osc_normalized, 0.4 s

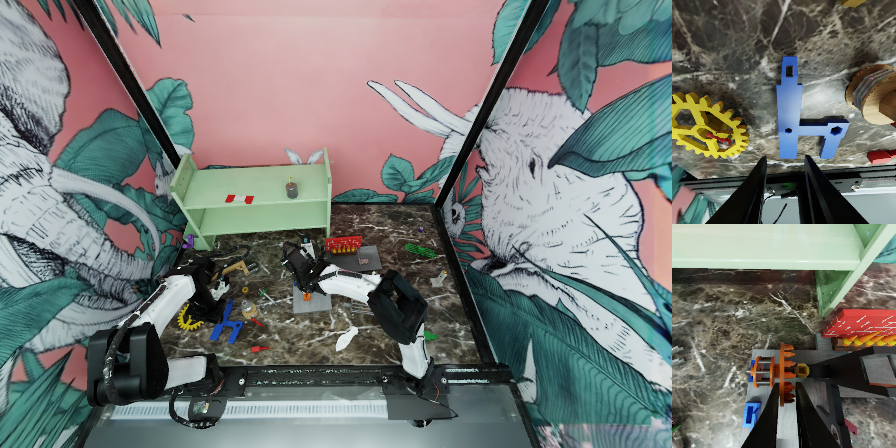R 362 34 96, 73 8 -68, 12 -99 0, 14. L 167 330 56, -13 3 -99, -17 -99 -1, 37. Camera -106 -46 891, 63 -2 -77, -1 -100 2

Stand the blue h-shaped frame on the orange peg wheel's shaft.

[0.000, 0.000, 0.000, 0.000, 0.000, 0.000, 1.00, 0.346, -0.053, 0.178, 0.030, 0.212, 0.009, 0.05]
